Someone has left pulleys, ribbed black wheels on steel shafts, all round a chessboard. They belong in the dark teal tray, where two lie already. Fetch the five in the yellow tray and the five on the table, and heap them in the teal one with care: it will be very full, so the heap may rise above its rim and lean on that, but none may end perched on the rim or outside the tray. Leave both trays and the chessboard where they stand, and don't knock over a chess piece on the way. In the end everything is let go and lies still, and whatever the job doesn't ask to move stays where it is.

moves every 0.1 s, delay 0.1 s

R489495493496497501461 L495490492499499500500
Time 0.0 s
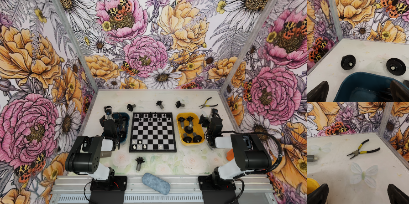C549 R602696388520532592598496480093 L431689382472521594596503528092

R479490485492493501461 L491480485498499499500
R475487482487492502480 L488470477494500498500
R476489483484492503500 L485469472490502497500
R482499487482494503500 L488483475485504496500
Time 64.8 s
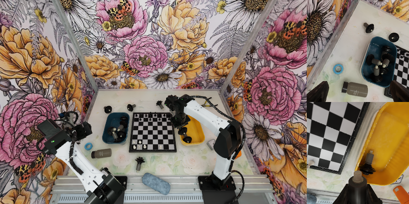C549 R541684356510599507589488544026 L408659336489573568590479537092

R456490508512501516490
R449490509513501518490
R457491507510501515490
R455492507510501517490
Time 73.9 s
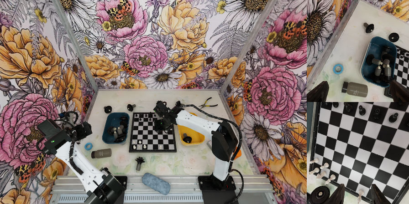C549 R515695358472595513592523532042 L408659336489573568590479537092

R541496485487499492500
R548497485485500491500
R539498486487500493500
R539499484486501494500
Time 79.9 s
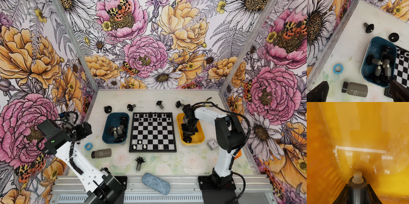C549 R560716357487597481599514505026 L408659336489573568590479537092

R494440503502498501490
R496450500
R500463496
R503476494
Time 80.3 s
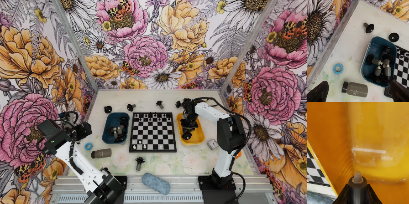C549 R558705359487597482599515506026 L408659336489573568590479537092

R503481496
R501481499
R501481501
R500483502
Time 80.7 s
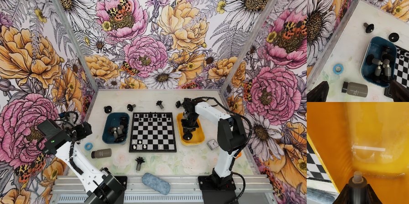C549 R559704357488597480599514506026 L408659336489573568590479537092

R500487502
R500494501
hold
hold
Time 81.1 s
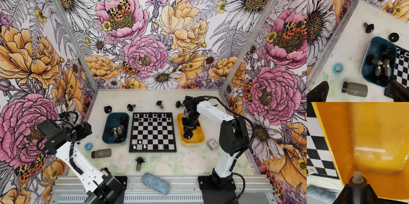C549 R558699357487597482599515506026 L408659336489573568590479537092

R499501501
R499501501
R491489503500498500490
R484477504501496500490
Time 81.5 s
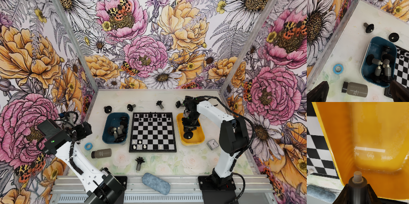C549 R558699358487597482599515507026 L408659336489573568590479537092

R469468509504494501490
R458470508504492501490
R456481507505494501490
R459490508506497501490
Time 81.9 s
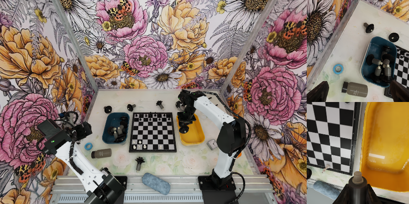C549 R547686362484598490597518518026 L408659336489573568590479537092

R463495510508500502490
R476500511506502501490
R474501516509503503490
R467502520513503505490
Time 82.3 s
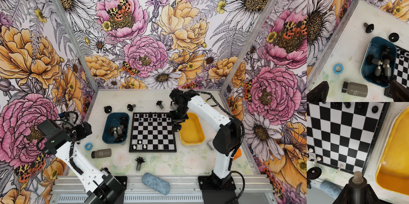C549 R536682361481598495595520524026 L408659336489573568590479537092

R464501523515503507490
R457499525517504509490
R454498527518505511490
R458499527518505511490
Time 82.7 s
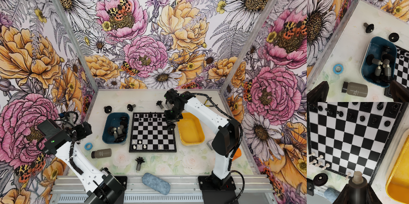C549 R524681365473596508593524528026 L408659336489573568590479537092

R456500528518506512490
R455499528518506514490
R457496528518507514490
R454495529518507516490
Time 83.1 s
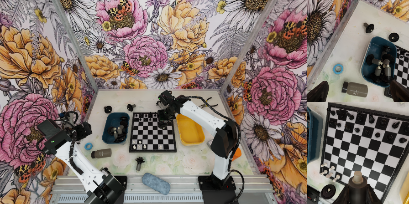C549 R514681367466592518591528530026 L408659336489573568590479537092

R451494531519507517490
R454494530518507517490
R451495531518508519490
R449497532518508520490
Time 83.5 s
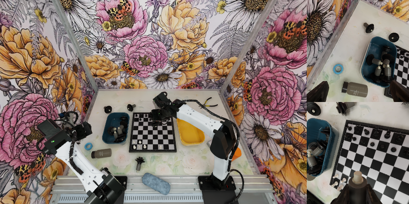C549 R501680371454583531587536532026 L408659336489573568590479537092

R453498531516508519490
R450496531517508520490
R449492532517508522490
R453490530516508522490
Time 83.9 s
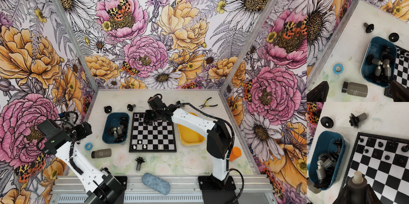C549 R490682374447575539584542533026 L408659336489573568590479537092

R452489529516508523490
R450488530516508524490
R450486529516508524490
R448485529515507523490
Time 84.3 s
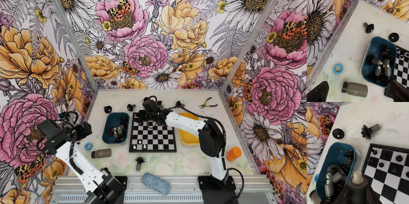C549 R478684378439564547579550535026 L408659336489573568590479537092

R446478530514507523490
R443469532515506524490
R457465527514506522490
R461473525512505519490
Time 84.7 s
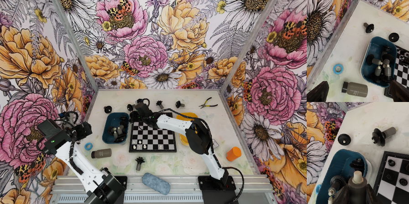C549 R464689383434555551575556536026 L408659336489573568590479537092

R463482523510504516490
R459486524509504515490
R465490520508503514490
R474493515507503512490
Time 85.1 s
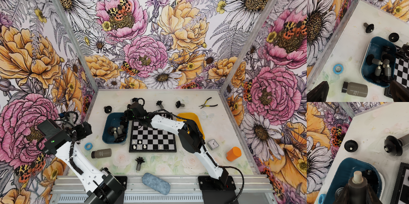C549 R454690387431549553571559539026 L408659336489573568590479537092

R482494512506504511490
R485496511506504510490
R485498510506503510490
R486499509505503509490
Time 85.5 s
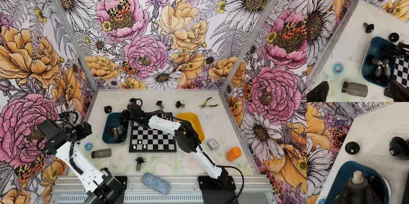C549 R451692389430547554570560539026 L408659336489573568590479537092

R489500509505503509490
R492501510505503508490
R494502511504503508490
R496504512504504507490
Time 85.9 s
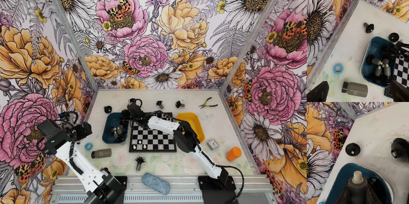C549 R449693390429544555569561539026 L408659336489573568590479537092

R496504511504504507490
R496504510504503506490
R496504509504503506490
R496504509503503506490
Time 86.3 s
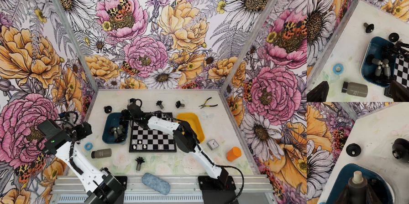C549 R449693390429544555568561540026 L408659336489573568590479537092

R496504508503503506490
R496504508503503506490
R497504508503503505490
R499504507503503503490
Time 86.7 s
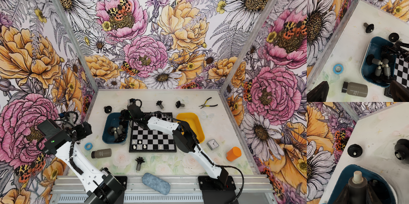C549 R448693390428541555566563540026 L408659336489573568590479537092

R502504507502503502490
R504504507501503500514
R505505506501503499513
R505505505500502499512
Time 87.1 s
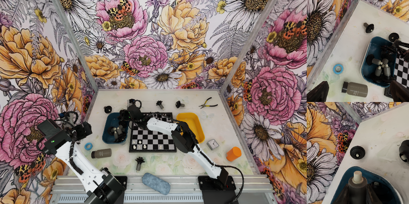C549 R447693391427538557565564540032 L408659336489573568590479537092

R503499502
R499493499
R497492496
R495491494
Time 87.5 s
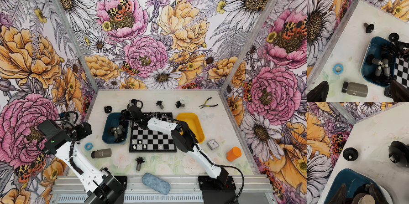C549 R449696393430539559568563538038 L408659336489573568590479537092

R495492494
R495491494
R496492496
R497492497
R498492498
R499492499
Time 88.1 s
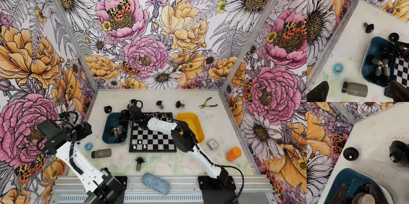C549 R449696393429539559567564538038 L408659336489573568590479537092

R499493499
R499493500
R499493500
R500493500
R500493500
R500493500
R500493500
R500493500
R500493500
R500494500
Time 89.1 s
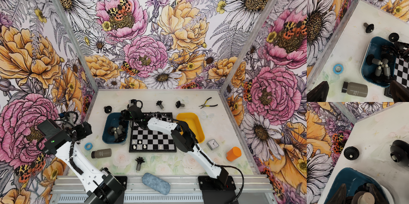C549 R449696393429540558567564539038 L408659336489573568590479537092

R500495501
R500497501
hold
hold
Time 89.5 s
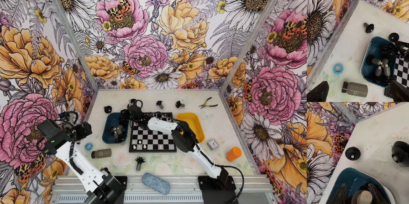C549 R448695392428539558566564539038 L408659336489573568590479537092

hold
R508493498501501500500
R517487495
R533477492501503499500
R541468492502503499500
R544467497503502496500
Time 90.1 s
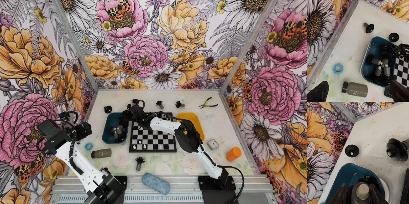C549 R454691389429542557568563538038 L408659336489573568590479537092

R545472504504501492500
R545486508503501488500
R547506508499499480505
R547519508497497474505
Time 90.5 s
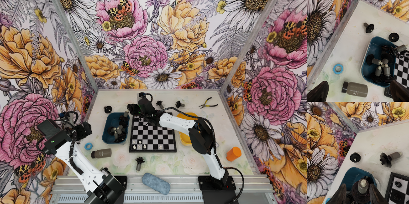C549 R467673389431538561570558542039 L408659336489573568590479537092

R537526506496497476500
R538525509496496475500
R538518512496495476500
R533512512497495480500
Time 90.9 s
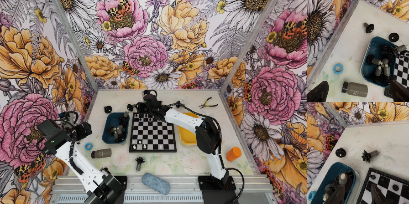C549 R479675393439553559579543543042 L408659336489573568590479537092

R537511515496495479500
R540516514495494477500
R535518511495494479500
R538529512493494478500
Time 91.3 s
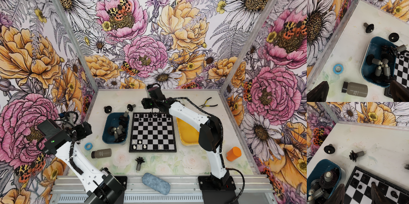C549 R490670400447561559584527547042 L408659336489573568590479537092

R540541512490493476500
R535543511489493478500
R536552513488492477500
R538561511486491476500
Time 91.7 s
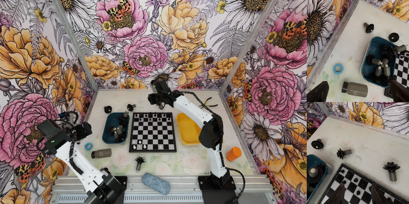C549 R500669404453568556585516551042 L408659336489573568590479537092

R534562508485492478500
R535563508485492480500
R535563508485492481500
R534562508485492483500
